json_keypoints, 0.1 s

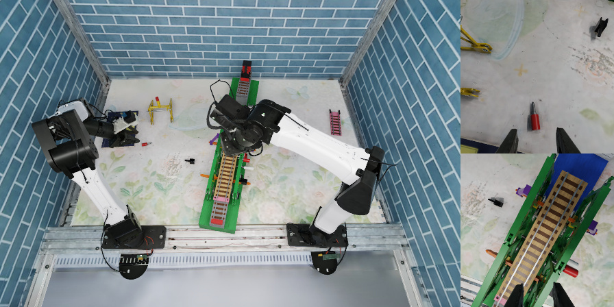R 222 -19 239, 33 18 -93, 30 -95 -8, 28. L 362 349 82, 22 -69 -69, -96 -26 -5, 36. Camera -171 13 890, 49 -3 -87, -1 -100 2
{"right": {"points": [181.6, -41.1, 349.8, 214.5, 3.3, 240.7, 228.8, -42.1, 236.9]}, "left": {"points": [335.5, 431.3, 165.0, 334.3, 341.6, 80.5, 388.7, 356.2, 83.0]}}

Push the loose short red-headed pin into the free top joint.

{"right": {"points": [188.2, -71.1, 338.9, 205.1, -9.1, 234.7, 230.1, -49.6, 226.0]}, "left": {"points": [339.3, 438.5, 144.5, 337.8, 349.1, 59.7, 392.0, 365.1, 60.7]}}
